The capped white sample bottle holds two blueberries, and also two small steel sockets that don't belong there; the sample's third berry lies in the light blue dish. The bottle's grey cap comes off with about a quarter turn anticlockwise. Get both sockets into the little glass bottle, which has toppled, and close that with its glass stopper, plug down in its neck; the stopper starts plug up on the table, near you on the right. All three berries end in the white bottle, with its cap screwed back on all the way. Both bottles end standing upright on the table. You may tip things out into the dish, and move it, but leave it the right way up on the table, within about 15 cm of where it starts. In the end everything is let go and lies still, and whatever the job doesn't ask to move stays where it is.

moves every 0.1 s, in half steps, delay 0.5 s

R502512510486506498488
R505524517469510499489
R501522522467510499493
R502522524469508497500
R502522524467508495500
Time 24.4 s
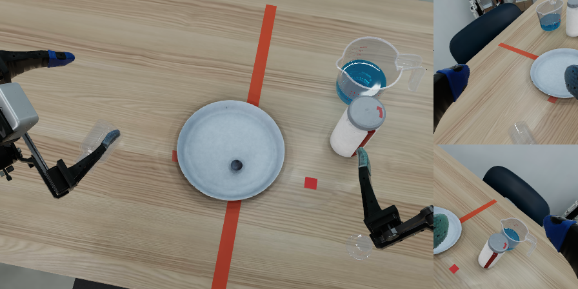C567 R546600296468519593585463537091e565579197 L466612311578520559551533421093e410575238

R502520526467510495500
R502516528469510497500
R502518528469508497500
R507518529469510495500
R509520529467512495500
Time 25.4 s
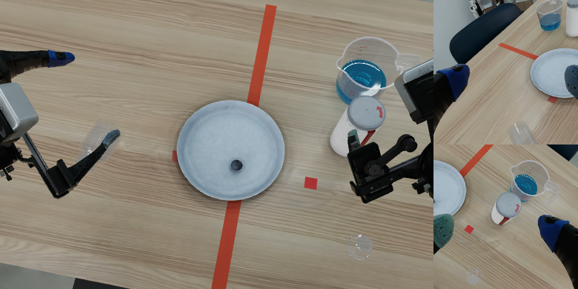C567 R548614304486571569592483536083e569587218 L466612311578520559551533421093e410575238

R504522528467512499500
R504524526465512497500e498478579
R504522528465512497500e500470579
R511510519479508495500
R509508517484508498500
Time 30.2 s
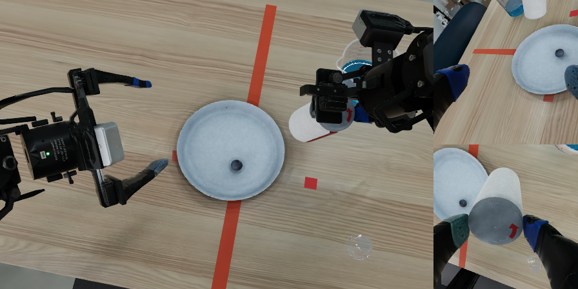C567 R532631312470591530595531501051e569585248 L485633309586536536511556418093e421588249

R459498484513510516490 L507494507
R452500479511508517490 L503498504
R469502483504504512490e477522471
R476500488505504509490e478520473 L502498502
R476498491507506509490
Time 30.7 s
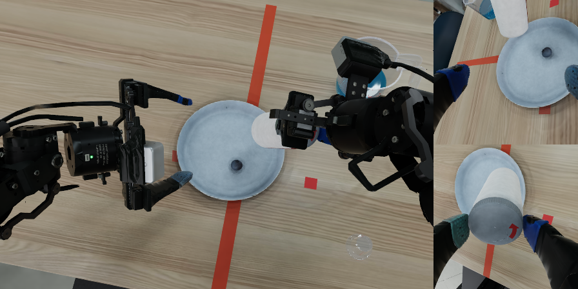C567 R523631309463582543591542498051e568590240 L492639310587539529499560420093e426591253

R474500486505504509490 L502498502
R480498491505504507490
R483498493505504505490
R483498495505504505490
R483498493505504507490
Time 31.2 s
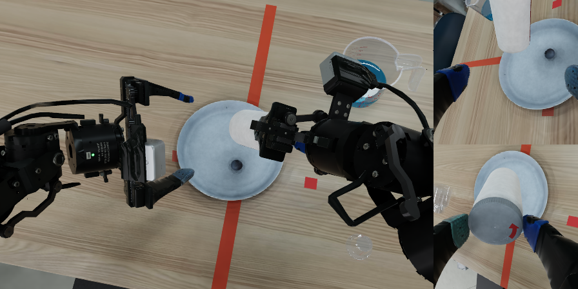C567 R516631306458576549586550496051e565593234 L492639310587539529499561420093e426591254

R485500492505502507490
R491500493
R496498499
R498496500e491506495
hold
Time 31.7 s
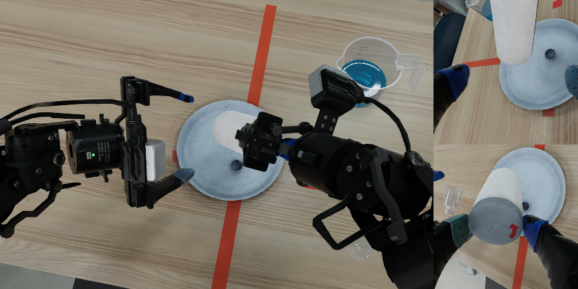C567 R512631304455572554583555496051e562595231 L492639310587539529499561421093e426591254

hold
hold
hold
hold
hold
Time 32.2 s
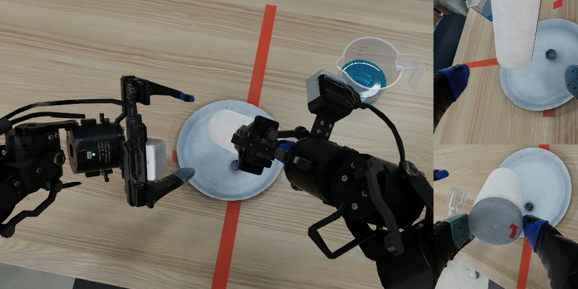C567 R511631304455570555583556496051e561596229 L492639310587539529499561421093e426591254

hold
L521510507500500498484
L543520516497502494484
L560522519497504492490
L566518520499504492500
L562514521
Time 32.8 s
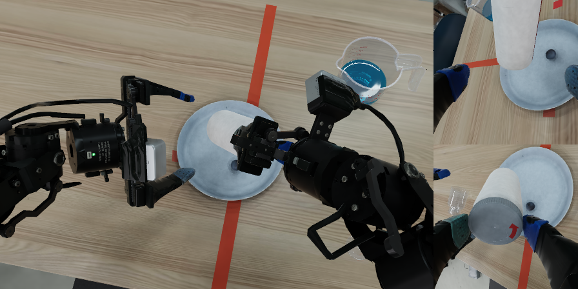C567 R511631304454570555583556496051e561596229 L492639310587539530500561421090e429592255

L557512517
L538504510
L519498503
L502500502500500500460
L498502500500500502460
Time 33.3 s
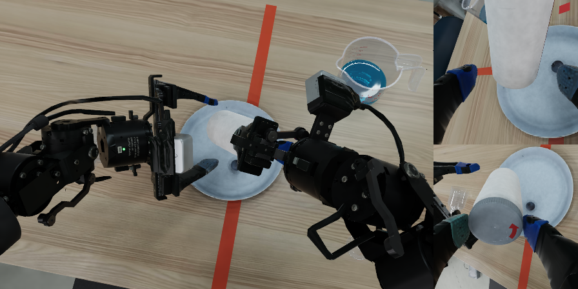C567 R511631304454570555582556496051e561596229 L504645315589536528501560420077e437595260

L500502500500500502462
L500500500500500500476
L498500500500498500476
L498500500500498500476
R500502500520468473490
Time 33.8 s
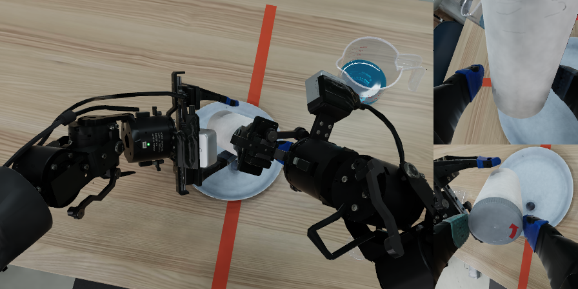C567 R511630304454570555582556497051e561596229 L507645315589536527501560420051e441596262

R500502500540434447490
R502502498551416436490
R504502497550416434490e537470527 L499502496
R504502499550418434490e528474526
R504500501551420436490
R504500501549420438490
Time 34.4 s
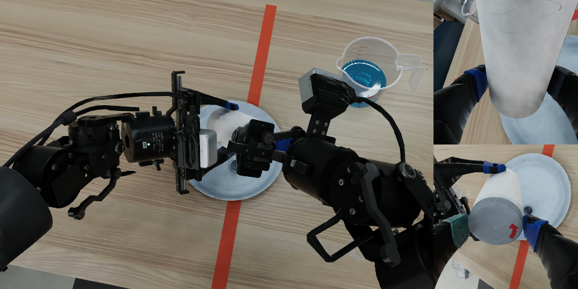C567 R511630304455570555589534530051e564593232 L507645316589536528501561421050e441596262

R504500501549420436490
R504500501551420436490
R504498501551418437490
R511486492529452463490
R518474485508486489490 L504496497
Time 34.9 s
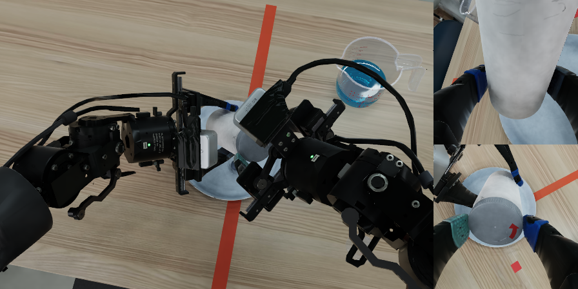C567 R511631304455571555551470581051e571587238 L507645316589536528500561421050e441596262

R520474485
R518480487e513488480
R515482490
R510488488
R511490490
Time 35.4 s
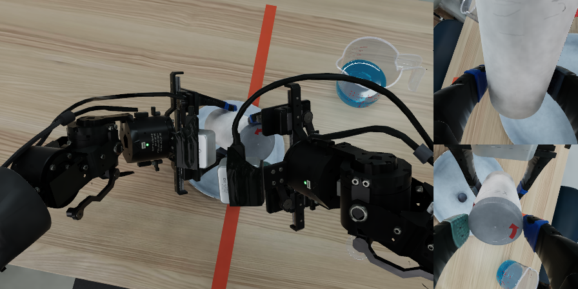C567 R512628302455571554491436576051e575581242 L507645316589536528501561420050e441596262

R511490490
R511490490
R509490491
R507494495
R506498497
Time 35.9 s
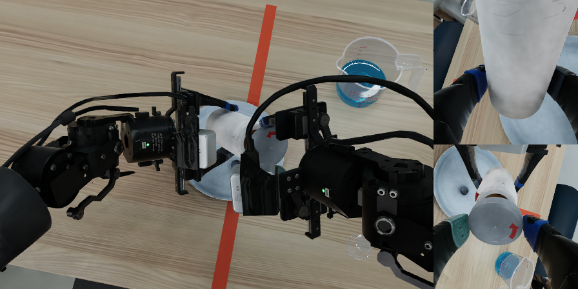C567 R514624300455570555490435575051e578578238 L507645315589536528501561420050e441596262

hold
hold
hold
hold
hold
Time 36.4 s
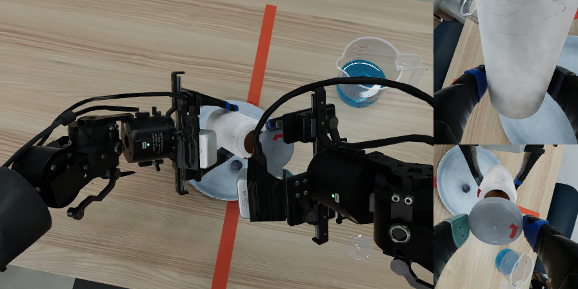C567 R515622298455570555490435575051e580577237 L507645316589536528501560420050e441596262

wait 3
R513516504490512498490
R528532508477522495490
R532540513473526494490 L490504503506492513490
R533540515475528494490 L479508507512484526490
R533536517475528494490 L472506504514484528490
R533534517475528494490 L462512506515480532490
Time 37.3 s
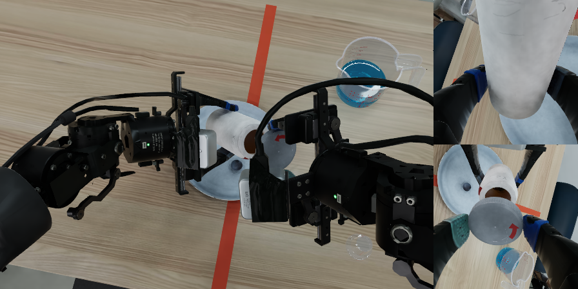C567 R517624298458574553494440580051e579577237 L507645316589536528501560420050e440596261

R533534519474528492490 L464512505517480532490
R531536517475528494490e487502536 L468506505517482530490
R531536519475526494490e488498540 L467508507517480530490
R537536519474526490490 L467506509517480530490
R535536519474528492490 L469506507517480530490
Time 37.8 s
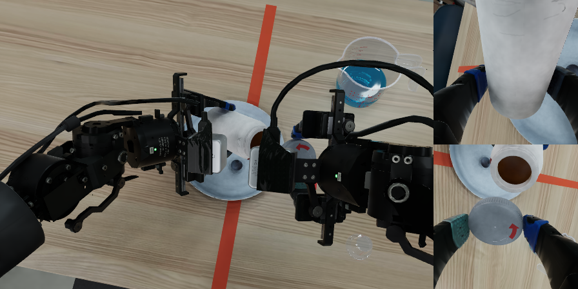C567 R526635299475588540512462592051e576580241 L503647317574551544497568427050e438597257

R531536517475526494490 L473504506517482530490
R533536517475526494490 L475506506516482528490
R533534519474528492490 L481504505516482528490
R531538517474528492490 L483504505516482528490
R529542518475528494490e460498553 L484502504516482528490
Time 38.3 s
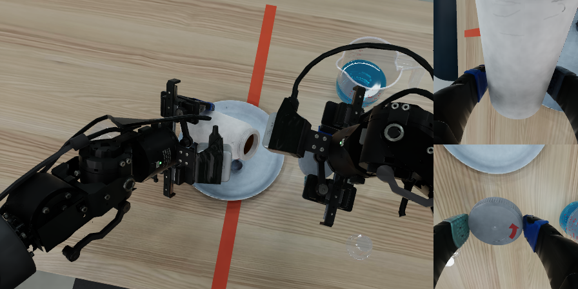C567 R534644302487596523532482593051e572582248 L495649320551560562489575435050e436597252

R523554515481520495490e455500547 L485502506517484530490
R519564515487512494490 L484504504515486532490
R505556507493506497490 L490502503515490532490
R497540505 L495498505513492534490
R497518505 L501492506514496536490
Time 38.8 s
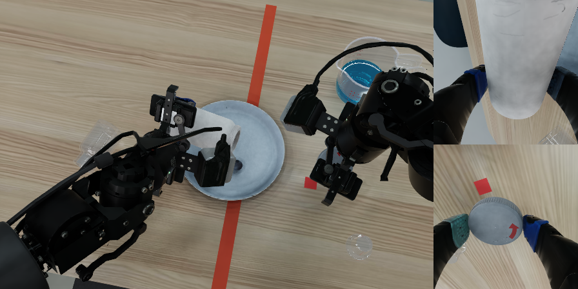C567 R543654303495600501554502584051e564584256 L487650323522560577479580444050e440599250

R496506503 L507486509516500536490
R498504498500498500520 L511482506514502536490
R498504498500498500520 L509480507512502537490
R498504498500498500517 L511476508514502536490
R501506496 L511474506516502536490
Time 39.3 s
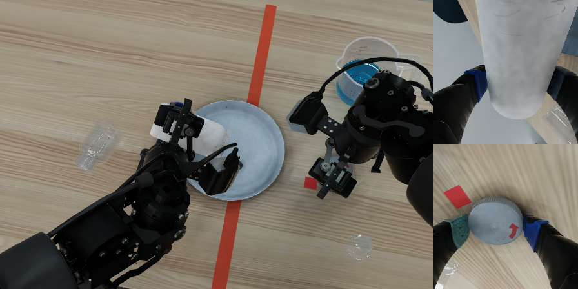C567 R545665306497600496559505581051e556585263 L483651322495552585456575451050e447601250

R501480496 L513472506514502536490e523496531
R501462496 L513472506513500532490e520494535
R500466500 L510476513512502523490
R503468504 L506480513508500515490
R503468504 L505486507506500513490
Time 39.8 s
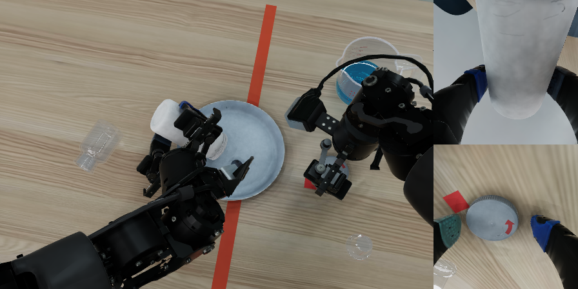C567 R544665306496600497558505581069e556585263 L484648322481541589434562457050e452602252

R503470506 L505488503506500511490
R505474505 L505488503505502509490
R503476506 L505488505503502508490
R503478508 L503490506503500508490
R503480508 L503490506505500507490
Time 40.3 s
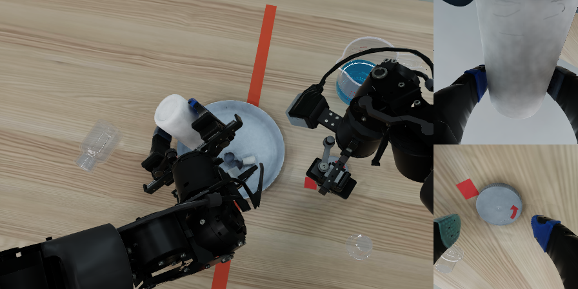C567 R544658305497600495558506581069e560584261 L485644322474532591423550460050e456601256

R503480508 L503490506505500507490e504496514
R503480506 L503490506505502507490e502496514
R503486506 L501490508
R503492506 L499492508
R503496506 L499494506
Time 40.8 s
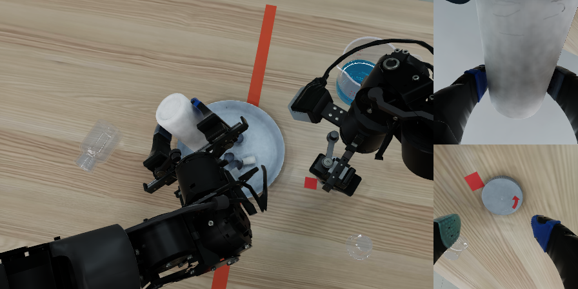C567 R544654304497600495558506581069e563583260 L486643322472528592420545461050e458601256

R503496506 L499496506
R503496506 L499496504
R503496506 L499494504
R501496506 L499494504
R501496504 L499496504
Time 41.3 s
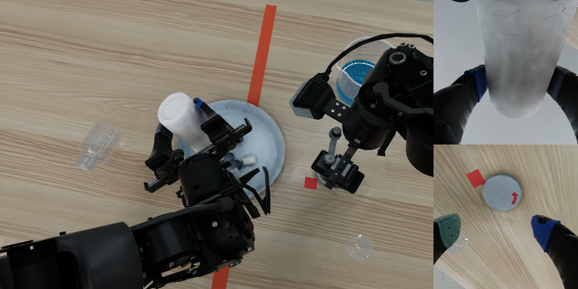C567 R545652304497600495558505581069e564582259 L486642322472526592418544463050e458601257

L499496504
L499496504
L499496504
L499496504
L499496504
L499496504
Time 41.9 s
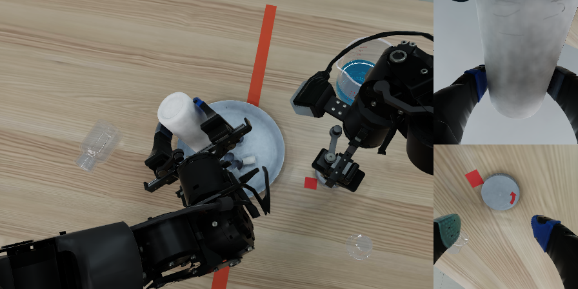C567 R545651305498600496558505581069e564582260 L486642322472526592418544463050e458601257

L499498504
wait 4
L494498499490502487490
L491498497480506477490
L483498495477508471490
L472504492474506474490
L472504492474506476490
L475502494476508473490
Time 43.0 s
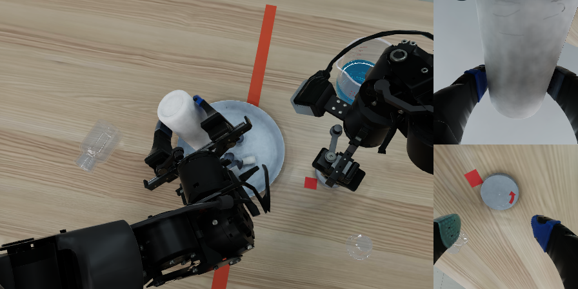C567 R545651305498600496558505581069e564582260 L487641323474528592419545463050e456600258

L477502493476508473490
L475502494476506473490
L477502493476506473490e442466515
L477504493476506473490e442462519
L476498502480508475490
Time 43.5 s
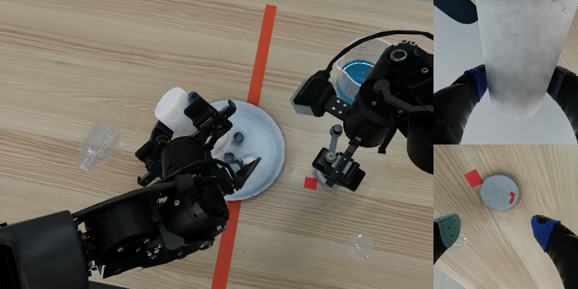C567 R545651305498600496558505581069e564582260 L485641322494554584430558458050e442597259

Re503492506 L477494506482508474490
Re503492506 L478498499478508473490
R504502501 L476496504478506473490
L478498503478506473490
L478498503480506473490
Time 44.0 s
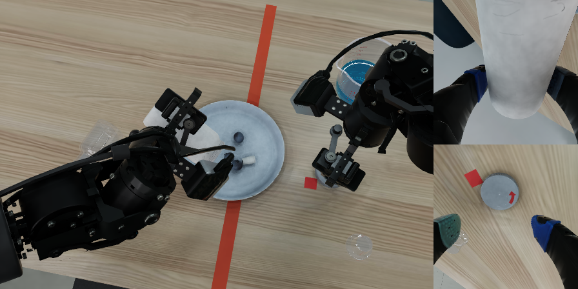C567 R545651305497600496558505581069e564582260 L482643319515570570442563449050e430591260

L476500504480506475490
L476500502478506475490
R469500499509506507460 L478500503478504473490
R439500499517514516460 L479498505478504473490
R422504494519516521472 L481498505480506475490
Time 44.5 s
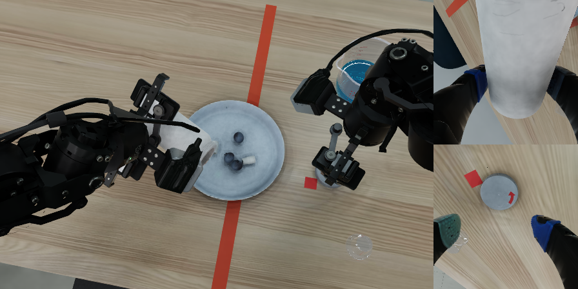C567 R545651305498600496558505581069e565581260 L481643318537576553453565440050e422585261

R422506492521518519491 L483498505482506474490
R448506490514512512500 L487498506487502484490
R444506488512510514500 L486500504487502484490
R435504496519516517500 L494498499482506476490
R444504492514510514500 L490500503487502482490
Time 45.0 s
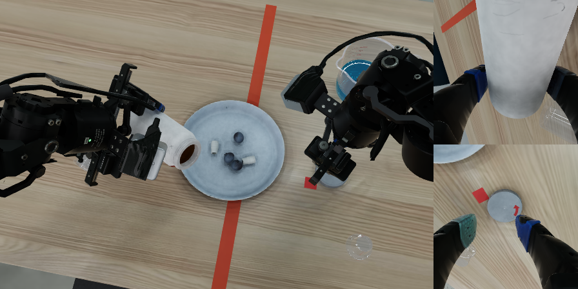C567 R534650307488599509566501575030e565583257 L477644316560573532465560428050e419580262

R448504488510508513500 L499498504487502484490
R451502495512512512500 L504496497487506482490
R448504494512510514500 L500498500487504484490
R458504492510506511500 L500498502492502487490
R470510492507508509500 L502500502492502487490
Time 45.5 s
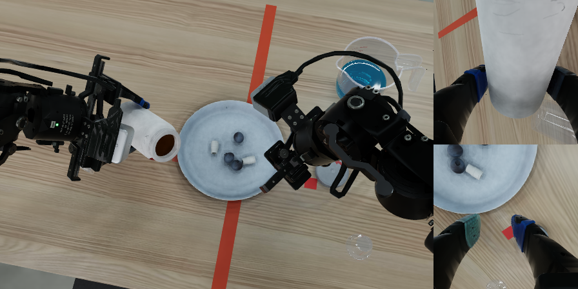C567 R521651306479595524574499567030e563588253 L473644317571567522472556422050e420580264

R477512493507508509500e484518478 L502500500492504487490
R481514493505506507500 L502500500492504489490
R483514493505506507500 L504498501495504491490
R483512497505506507500 L504498501495502491490
R487514494503506506500 L504498499495502491490
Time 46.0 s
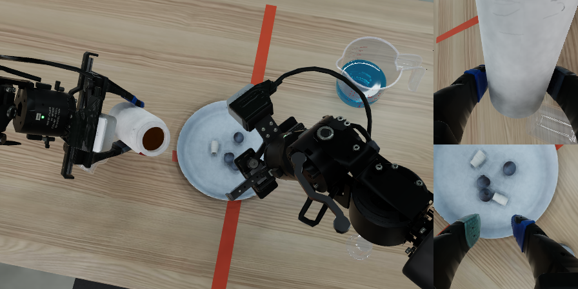C567 R512651306474590535579499561030e561591250 L472644316579560515476552418050e422581267

R487514494505506505500 L504498499495504491490
R491510495 L506498499497504494490
R497508494 L506498501
R499504496 L506496499
L506498499
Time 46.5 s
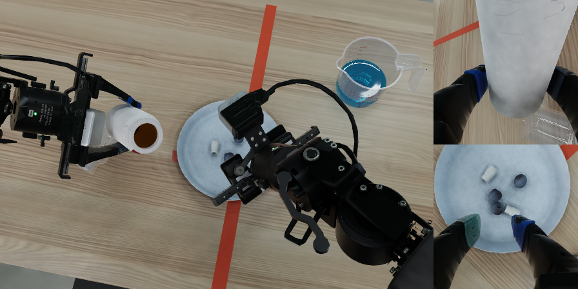C567 R508653306470585543582500558030e558594247 L471645316584554509479547415050e425582269

L504498499
R497502496 L506498499
R497502496 L504498497
L506498499
L504498499
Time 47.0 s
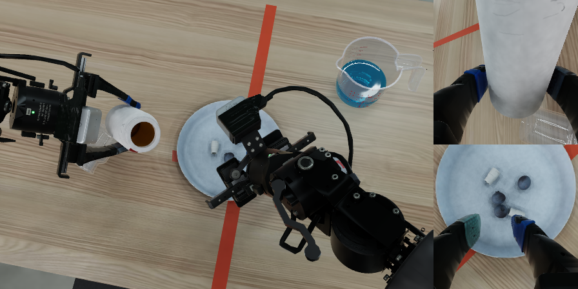C567 R507654306470585544582500557030e558595246 L471644316584553508478547414050e427583270

L504498499
L504498497
L506498497
L504498497
L504498497
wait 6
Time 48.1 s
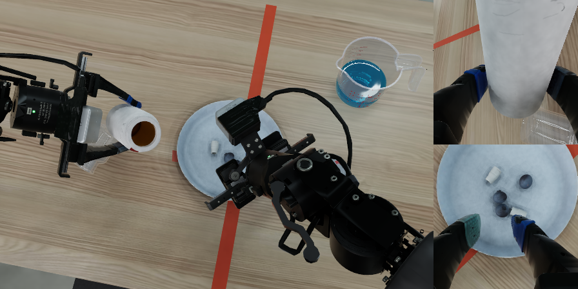C567 R507655305470585544582501557030e557595246 L472644316584553508478547415050e427583271

hold
R491506520500490500500
R479514538500482500500
R480524542502486500500
R484532531502490500500
R494540513500494498500
R499538506
R500520502
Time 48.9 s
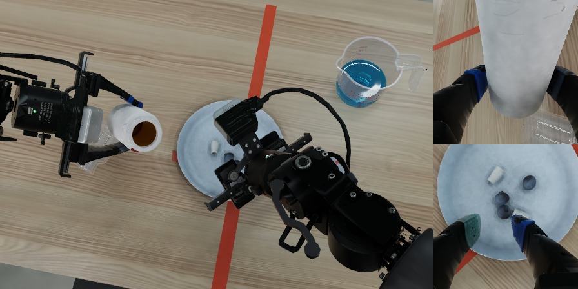C567 R506656308467585541579501561030e555595247 L472644316585553507478547415050e427583271

R500506502
R500500502500498500480
R498498502500498500480
R501498504500500498488
R501498504500500498495
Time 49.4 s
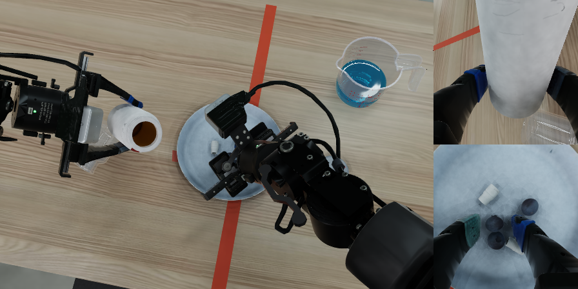C567 R504664312466585541577501564030e549595252 L472644316585553507478547415050e427583271

R501498504500498500495
R502498502500498500495
R502468502502500500505
R502436502504502501500
R481410493507502503500
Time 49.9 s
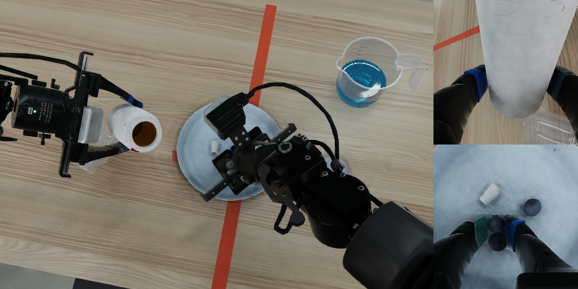C567 R503664312465584541577501564015e549595252 L472644316585553507478547415050e427583271

R467404481505502503500
R442406466505500505500
R433412462505500507500e488510488
R429416458505500505500e476514491
R425414457503502508500
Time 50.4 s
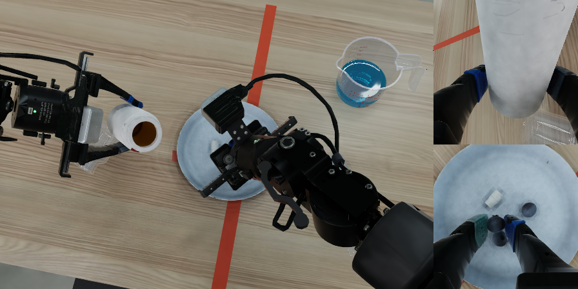C567 R502652311466584543577499563015e552595251 L472644316585553507478547415050e427583271

R423408475505500507500
R427408489505500507500
R456438503507498505500
R480472503505496503500
hold
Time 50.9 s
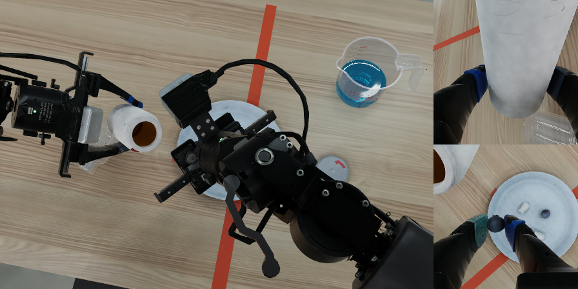C567 R489633303465581547580499560015e551596250 L472644316585553507478547415050e427583271

hold
hold
R499508506
R496516513
R494520515
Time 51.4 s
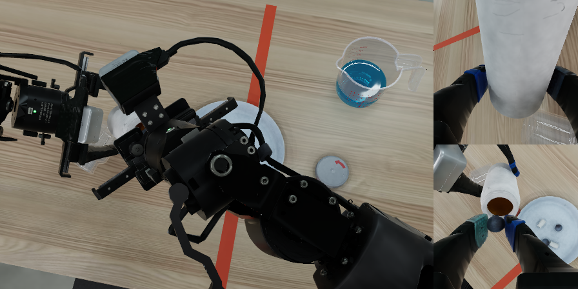C567 R479620302461578549580502561015e545596254 L472644316585553507478547415050e427583271

R492518515
R493510509
R496502503
R496498501500500500514
R496498501500500500512
R498498502500500502508
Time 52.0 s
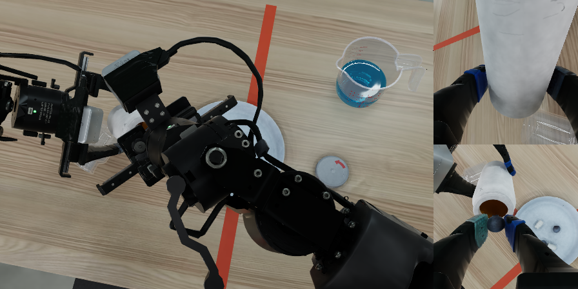C567 R479624304463579549579500561015e544596254 L472644316585553507478547415050e427583271

R498498502
hold
hold
R519488491500502498500
R540478482497502496500
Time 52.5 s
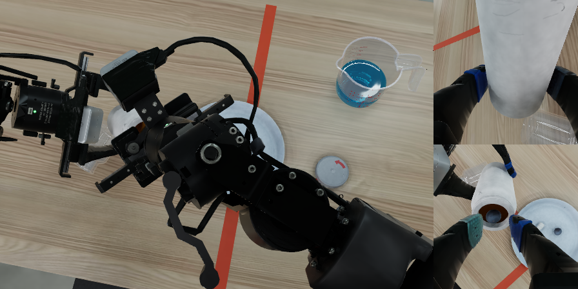C567 R478625305463579549579500561026e543596254 L472644316585553507478547415050e427583271

R550504498
R554534522498504498500
R559554529495506495500
R539538514495504497500
R535536515495502497500
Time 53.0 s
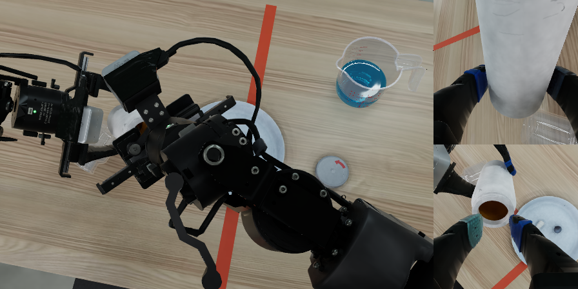C567 R482623303463579548579500561026e546596253 L472644316585553507478547415050e427583271

R540546522
R555556528495504497500
R539538516495506497500
R535536515495504497500
R538544522
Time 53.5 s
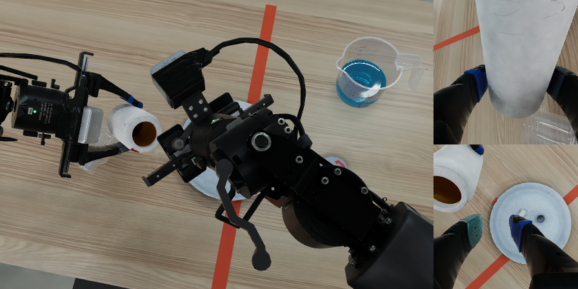C567 R491631308464581547580500560026e552595251 L472644316585553507478547415050e427583271

R546550525497504496500
R540534520497506496500
R527526516
R521526515500502500500
R518528511498502498500
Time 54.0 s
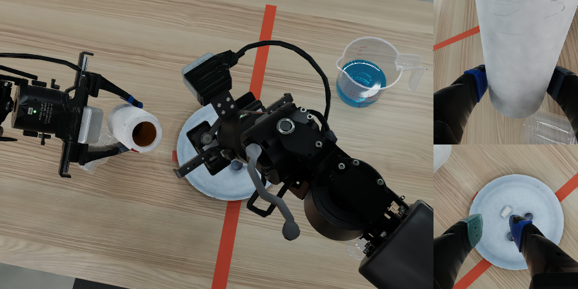C567 R500642313467583545581500559026e553594251 L472644316585553507478547415050e427583271

R514522510
R507514509
R505512507
R505512507498500500500
R505510507
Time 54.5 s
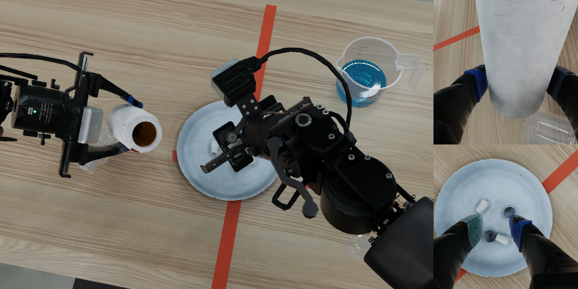C567 R507650316470584544582499557026e553594251 L472644316585553507478547415050e427583271

R505510507
R503508506
R501504504
R499500504
R497498505
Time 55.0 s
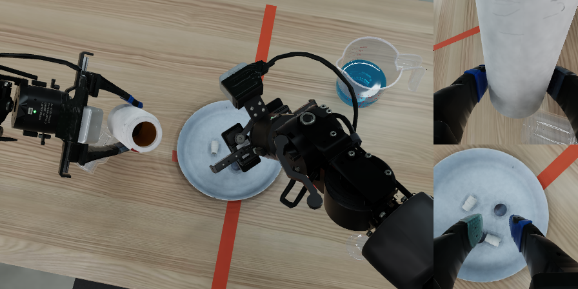C567 R509654318470585543582500557026e553594252 L472644316585553507478547415050e427583271

R496498503
R496496503
R496496503
R496498503
hold
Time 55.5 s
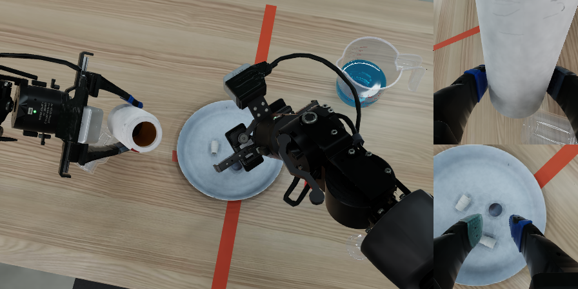C567 R510655318470585543582500557026e551594253 L472644316585553507478547415050e427583271

R498496502
R498496502
hold
R493518507
R488538512
R487546510
R490542503
R494524503
R496508501
R496498503502500498484
R498498502502500498484
